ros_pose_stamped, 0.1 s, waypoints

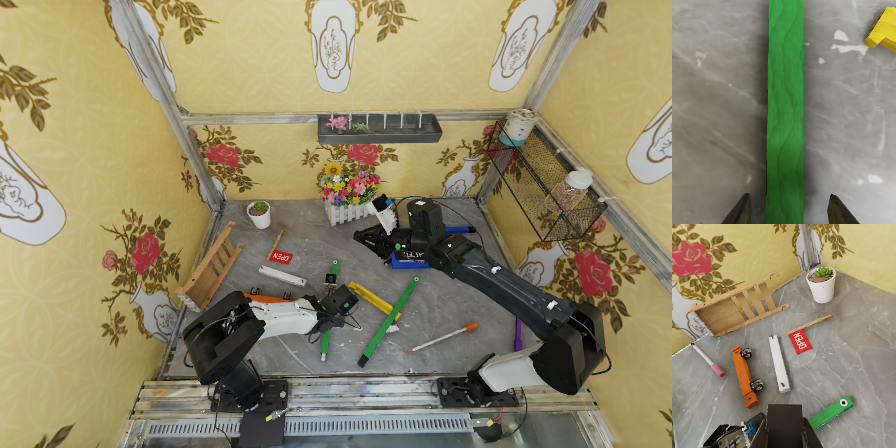R 318 -1 301, 41 83 -39, 80 -52 -28, 18. L 231 92 28, 50 -5 -87, -12 -99 -1, 45. Camera -140 64 889, 65 0 -76, -1 -100 -1
right_pose: {position: {x: 0.3177, y: -0.0009, z: 0.3007}, orientation: {x: -0.766, y: -0.327, z: -0.419, w: 0.362}}
right_gripper: {position: 0.0176}
left_pose: {position: {x: 0.2310, y: 0.0920, z: 0.0282}, orientation: {x: 0.964, y: -0.059, z: 0.258, w: 0.009}}
left_gripper: {position: 0.0453}

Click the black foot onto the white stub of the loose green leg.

right_pose: {position: {x: 0.3183, y: -0.0014, z: 0.3005}, orientation: {x: -0.765, y: -0.326, z: -0.421, w: 0.362}}
right_gripper: {position: 0.0002}
left_pose: {position: {x: 0.2342, y: 0.0942, z: 0.0192}, orientation: {x: 0.965, y: -0.057, z: 0.255, w: 0.007}}
left_gripper: {position: 0.0461}
